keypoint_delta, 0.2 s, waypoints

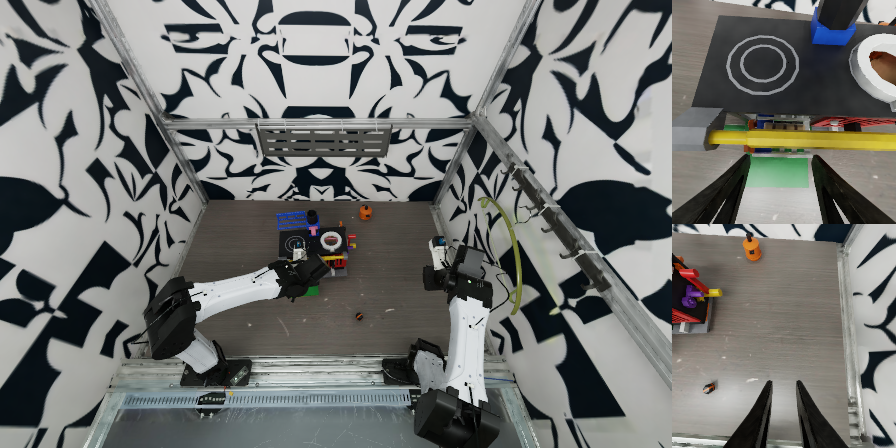R 301 684 369, -5 79 62, 100 0 8, 25. L -105 757 411, -7 76 65, 100 0 10, 68. Camera 891, 1 77 63, 100 -1 0

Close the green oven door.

R500499500497501499506501500 L501500500509497501500501502
